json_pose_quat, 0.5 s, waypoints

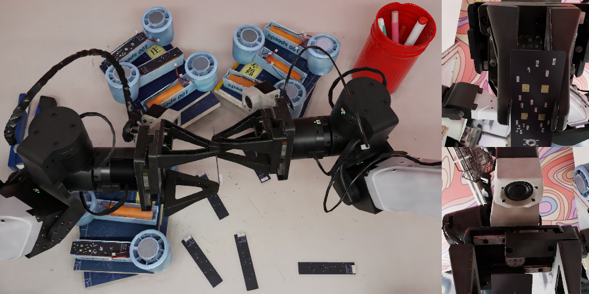R 252 -14 200, -9 100 1, -31 -2 -95, 19. L 214 4 205, 0 -100 -4, 32 -4 95, 74. Camera -2 -3 711, 44 -2 -90, -2 -100 1
{"right": {"position": [0.252, -0.014, 0.200], "rotation": [0.696, -0.700, 0.077, 0.143], "gripper": 0.019}, "left": {"position": [0.214, 0.004, 0.205], "rotation": [0.685, 0.711, 0.114, -0.112], "gripper": 0.074}}

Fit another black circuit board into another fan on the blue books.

{"right": {"position": [0.251, -0.013, 0.206], "rotation": [0.699, -0.699, 0.064, 0.137], "gripper": 0.000}, "left": {"position": [0.217, 0.003, 0.217], "rotation": [0.699, 0.702, 0.097, -0.097]}}
